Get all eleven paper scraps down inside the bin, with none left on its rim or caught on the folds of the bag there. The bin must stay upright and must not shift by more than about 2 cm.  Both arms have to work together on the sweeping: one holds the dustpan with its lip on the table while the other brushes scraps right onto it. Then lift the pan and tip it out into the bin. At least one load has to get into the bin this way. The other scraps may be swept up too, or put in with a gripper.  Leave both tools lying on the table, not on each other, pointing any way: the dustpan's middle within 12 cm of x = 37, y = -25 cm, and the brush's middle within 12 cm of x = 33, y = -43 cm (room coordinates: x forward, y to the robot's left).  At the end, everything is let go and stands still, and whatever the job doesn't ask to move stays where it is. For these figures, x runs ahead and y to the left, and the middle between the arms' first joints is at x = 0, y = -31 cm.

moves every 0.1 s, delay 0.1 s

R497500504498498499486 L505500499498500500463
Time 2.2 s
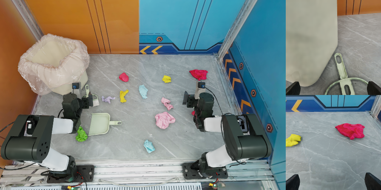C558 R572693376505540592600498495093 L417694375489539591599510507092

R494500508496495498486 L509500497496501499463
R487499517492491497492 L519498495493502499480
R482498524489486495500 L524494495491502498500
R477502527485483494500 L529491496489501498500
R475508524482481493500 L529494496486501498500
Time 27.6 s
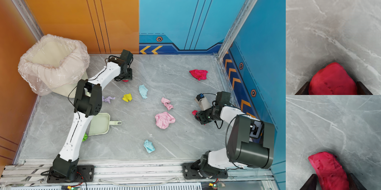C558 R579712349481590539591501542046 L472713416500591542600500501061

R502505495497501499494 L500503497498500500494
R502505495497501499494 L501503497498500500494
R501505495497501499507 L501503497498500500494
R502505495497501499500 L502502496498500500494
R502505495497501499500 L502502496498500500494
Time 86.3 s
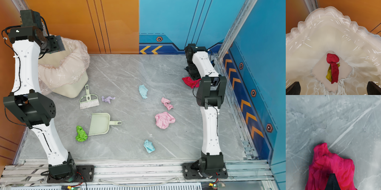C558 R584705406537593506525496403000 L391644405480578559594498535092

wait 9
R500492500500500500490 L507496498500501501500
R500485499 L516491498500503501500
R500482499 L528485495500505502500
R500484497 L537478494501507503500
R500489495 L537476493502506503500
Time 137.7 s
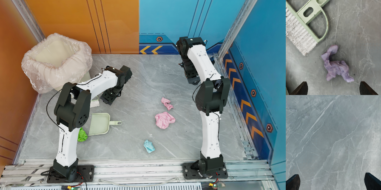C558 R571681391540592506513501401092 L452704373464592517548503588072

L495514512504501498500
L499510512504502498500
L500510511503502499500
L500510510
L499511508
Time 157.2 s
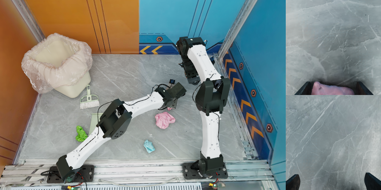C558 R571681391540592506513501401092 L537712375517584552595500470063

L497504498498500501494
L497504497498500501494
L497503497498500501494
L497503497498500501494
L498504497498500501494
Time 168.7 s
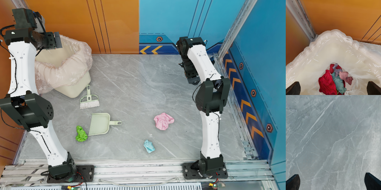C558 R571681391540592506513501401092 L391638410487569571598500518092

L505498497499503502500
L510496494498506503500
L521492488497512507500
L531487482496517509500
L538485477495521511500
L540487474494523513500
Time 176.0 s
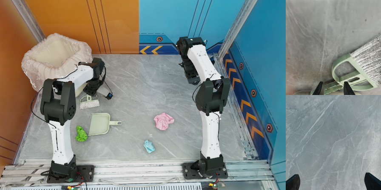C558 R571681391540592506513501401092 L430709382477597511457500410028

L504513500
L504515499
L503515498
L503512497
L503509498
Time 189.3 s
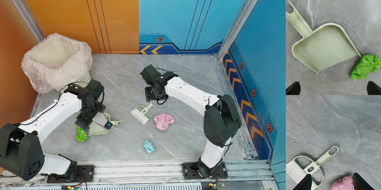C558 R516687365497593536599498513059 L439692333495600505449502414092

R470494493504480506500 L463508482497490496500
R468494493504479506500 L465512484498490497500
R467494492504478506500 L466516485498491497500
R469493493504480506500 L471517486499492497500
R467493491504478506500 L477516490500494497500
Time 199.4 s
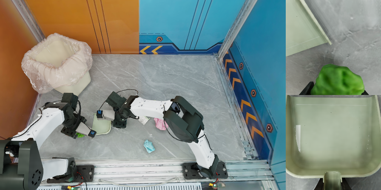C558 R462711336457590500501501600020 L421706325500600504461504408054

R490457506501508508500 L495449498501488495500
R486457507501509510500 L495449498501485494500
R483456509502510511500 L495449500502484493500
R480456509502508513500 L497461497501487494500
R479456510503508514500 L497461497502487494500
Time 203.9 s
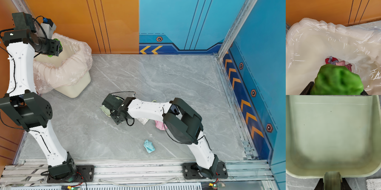C558 R470709349480591535579494561020 L397644407505575566599507485053

R478491505502501511500 L494478500505486497500
R480490505501501510500 L494479499505484496500
R480490504501501510500 L494479499504484496500
R480489504501501510500 L493480498504485497500
R480489504501501510500 L493479498505489499500
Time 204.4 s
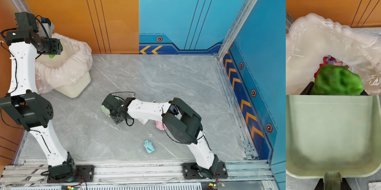C558 R469710350479591536580494560020 L397644407501575566600500498053

R482489503501500509500 L493481498505492500500
R483488503501500509500 L494481498505494501500
R485488503501499508500 L494481498505495502500
R488489503501499506500 L494481498505496502500
R491490502501499504500 L495481499505497502500
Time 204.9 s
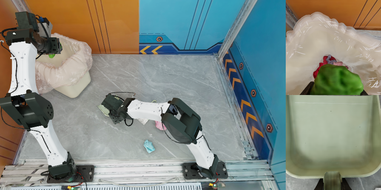C558 R466710350475590536580499559020 L396644407498576565600499504053

R495492502 L497481499505498502500
R498495501 L498482499505499501500
R501497500 L499484499504499501500
R501497500 L500487499503500501500
R501497500 L500491499
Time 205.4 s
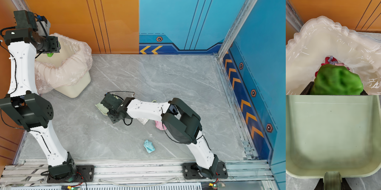C558 R464708350472589536580501560020 L395641407496574567600500507052

R501497500 L500498499
R501498500 L501502499
R501497500 L500504500
R501497500 L500504500
R501498500 L500504500
R501498500 L500504500
R501498500 L500504500
R501498500 L501504500
R501498500 L501504500
R501498500 L500504500
R501498500 L500504500499500499540
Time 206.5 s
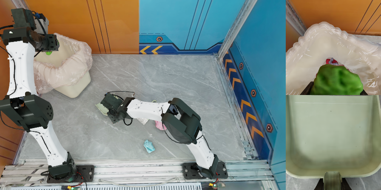C558 R464708350472589536580501560020 L395638407495572569600500507052

R501498500 L500504500499500499540
L501504500499500499525
L501504500
L501504500
L500504500
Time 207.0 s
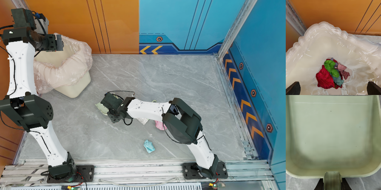C558 R464707350472589536580501560020 L395639407495572569600500507092

L501502500
hold
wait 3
R500505500500500500490
R500510500
R500512500
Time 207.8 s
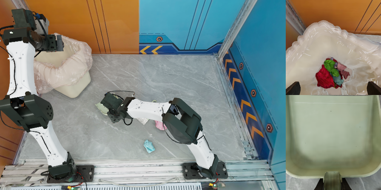C558 R464708350472589536580501560020 L395639407496573568600500507092

R500515501
R499514501 L507498496499501500500
R499514501 L515496491
R499513501 L526492484498502501500
R500512501 L535488478
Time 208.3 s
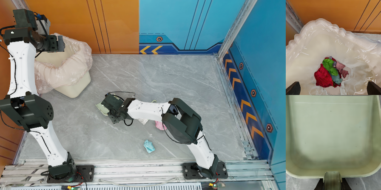C558 R465709350471589537580501560020 L397641406497574567600499505092

R500512501 L530481477500501503500
R500512501500500499524 L529479474501499503500
R500511501500500499524 L527482474500499503500
R500510500500500499517 L524490475499498503500
R501510500 L526493475498498503500
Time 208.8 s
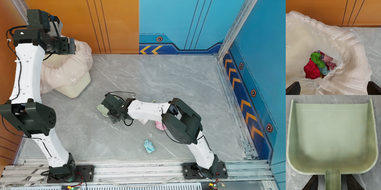C558 R464709351470588537580502560042 L413637399501576565600499500092

R502510499 L528496474498498504500
R502509499 L524495477498498504500
R502502499 L525497475499498504500
R502493498 L525498475499498503500
R502489498 L521500476499497503500
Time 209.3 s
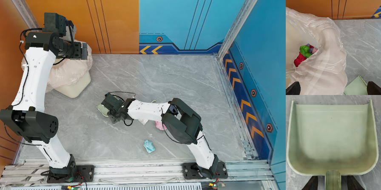C558 R464709351470588538580502560042 L427638391502579562600500496092

R507475502 L522499479500498503500
R510461507500501499500 L521503479499497503500
R513453510 L521505479499497503500
R521451517502503501500 L522507479499498503500
R530456524502504502500 L521508479500498503500
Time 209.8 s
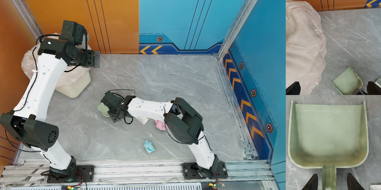C558 R466704351473589537580500560042 L441641383503581558600501493092

R535465526501504501500 L519508481500497503500
R538476526500504501500 L520508483501497502500
R539484523499503500500 L521507485502497502500
R538488520499502500500 L520508485502497502500
R536488521500502501500 L521508485502498501500
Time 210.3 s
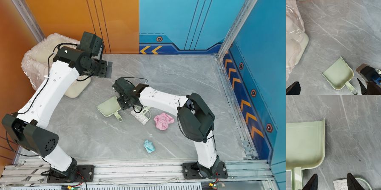C558 R479695363475588541585499553042 L453648374503585553599502490092

R536487522501502502500 L521509486502498501500
R533486523501502503500 L520509486502497501500
R532485526502502504500 L521510486503497501500
R531485527503501505500 L521510486503497501500
R531486525503501504500 L519510487503498501500
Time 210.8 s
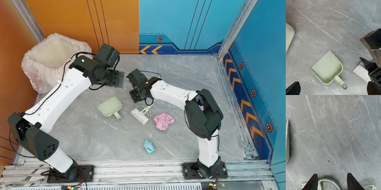C558 R495696373479588542588498547042 L465656366505587550599502487092

R531486525503501504500 L520509487503498501500
R530486526503501504500 L520511487503498501500
R530486525503501505500 L520512487502497502500
R531487525504501505500 L521515487502497502500
R532488525504501504500 L522518487501497502500
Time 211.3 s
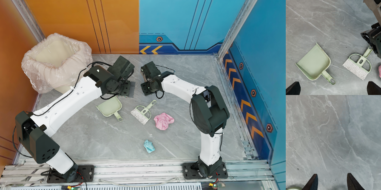C558 R509696384481588544591498542042 L476661359507587548599501484092

R528488523504501504500 L521522489500498503500
R521487520504500504500 L522525488500498503500
R516488517503500504500 L524527488500498504500
R510489513503499504500 L521524489500498504500
R504490509502498503500 L522525489500498503500
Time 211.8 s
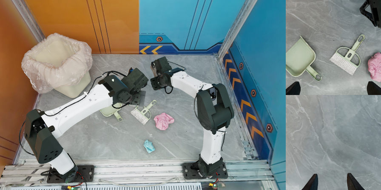C558 R521696392482586547592498538042 L488668351509589546598499481092

R500490507502498503500 L522526488500498503500
R497490505502498503500 L519524489501498503500
R496490505502499503500 L522526487501499504500
R497490505502499503500 L522527487501498504500
R497490505502499503500 L520525489501498504500
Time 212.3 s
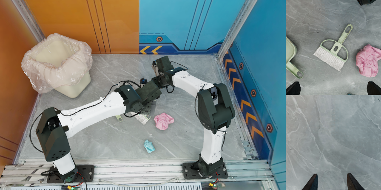C558 R522695393482586547592498539042 L498675344511590543598498479092

R497490505502499503500 L521526488501498504500
R498492504 L522525488501499503500
R499494502 L521521490502499502500
R500497501 L524521489
R500497500 L526521489502499501500
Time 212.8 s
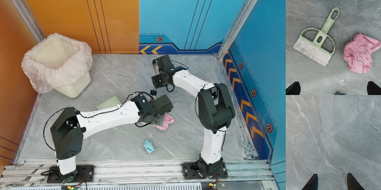C558 R521694394479585548592500539042 L509687336511592539597499476092

R500497500 L524519491
R500497500 L522520492502499502500
R500497500 L518518493502499502500
R500497500 L516515495503499502500
R500497500 L512514496503499502500
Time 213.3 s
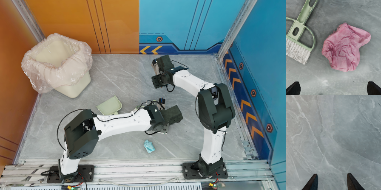C558 R521694394479585548592500539042 L519695329512592537597498475092

R500497500 L510511498503499502500
R500498500 L507510500503499502500
L506508501503499502500
L505508501503499503500
L505508500503499503500
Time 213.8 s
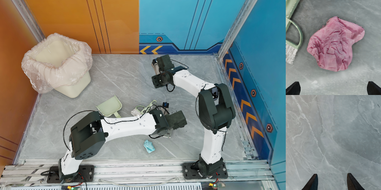C558 R521693394479585548592500540042 L523698327513592537597497474092

L504509500503499503500
L503509500503499503500
L501507502503499503500
L499505504503499503500
L498504505503499503500
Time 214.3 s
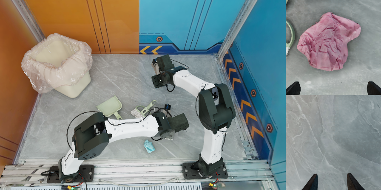C558 R521693394479585549592500540042 L525700325513592536597496474092

L498503505503499503500
L497503505503499504500
L497503504503499504500
L497503504503499504500
L495503503502499503500
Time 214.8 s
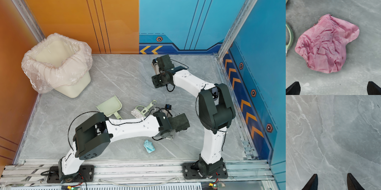C558 R521693394479585549592500540042 L526701326513592537597497474092

L496501501
L497500500
L498500500
hold
hold
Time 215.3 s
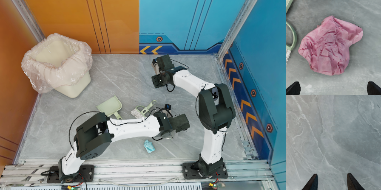C558 R521693394479585549592500540042 L525701327511591539597499475092

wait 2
L499500504500498500500
L498501510500495500500
L497506515500493500500
L497512518500492500500
L496519516500493501500
L497521513500495500500
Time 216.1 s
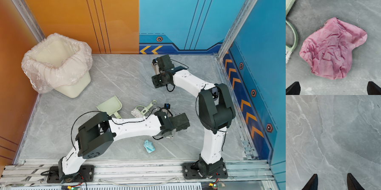C558 R521693394479585549592500540042 L525703329508592539598500480092

L500519508500497499500
L501512506
L499513505
L498514504
L497517504
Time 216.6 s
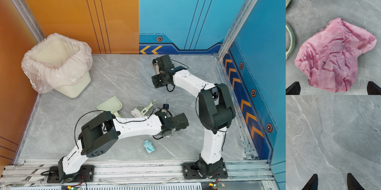C558 R521693394479585549592500540042 L525707330508592539598500482092

L497517504
L497516504
L497515504
L497513504
L497511504
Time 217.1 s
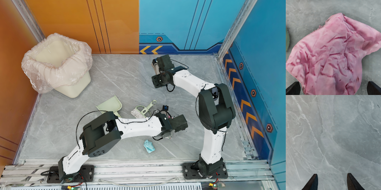C558 R521693394479585549592500540042 L525711330507592539598500482092

L497509504
L496507504
L496507504
L496507503
L497505502
